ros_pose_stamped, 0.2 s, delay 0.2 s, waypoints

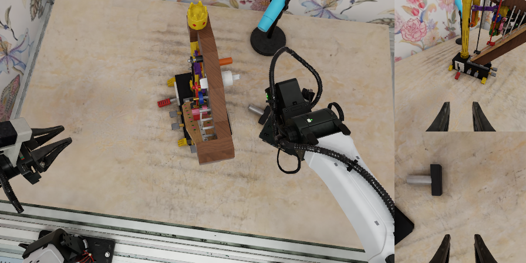R 347 -181 93, 22 -9 -97, -36 -93 0, 29. L 250 289 239, 66 -68 -32, -71 -70 0, 27. Camera 159 1 764, 25 4 -97, 13 -99 -1
right_pose: {position: {x: 0.3467, y: -0.1806, z: 0.0931}, orientation: {x: 0.976, y: -0.183, z: 0.115, w: 0.024}}
right_gripper: {position: 0.0288}
left_pose: {position: {x: 0.2497, y: 0.2895, z: 0.2393}, orientation: {x: 0.748, y: -0.314, z: 0.538, w: 0.227}}
left_gripper: {position: 0.0272}

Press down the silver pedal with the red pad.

right_pose: {position: {x: 0.3376, y: -0.1878, z: 0.1071}, orientation: {x: 0.976, y: -0.180, z: 0.118, w: 0.023}}
left_pose: {position: {x: 0.2499, y: 0.2895, z: 0.2386}, orientation: {x: 0.751, y: -0.315, z: 0.534, w: 0.228}}
left_gripper: {position: 0.0267}
